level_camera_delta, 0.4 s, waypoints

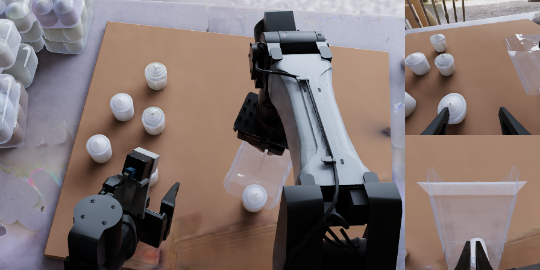R 103 722 328, 0 100 -1, 92 -1 -40, 8. L -72 734 275, 36 44 82, 92 -1 -40, 61. Camera 806, 0 90 44, 100 0 0

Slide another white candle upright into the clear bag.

R500500500500500500492 L472494509505500497501
